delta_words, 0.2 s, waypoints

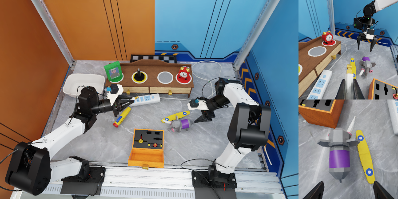R 215 795 414, -64 76 -7, -15 -4 99, 74. L -93 669 423, 93 16 33, 34 -4 -94, 12. Camera 905, -1 84 54, 100 2 0

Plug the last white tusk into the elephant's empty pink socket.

R right 2 down 17 near 16 tipnear 3 ccw 2 tipright 1 close 1 L right 0 tipaway 0 close 12
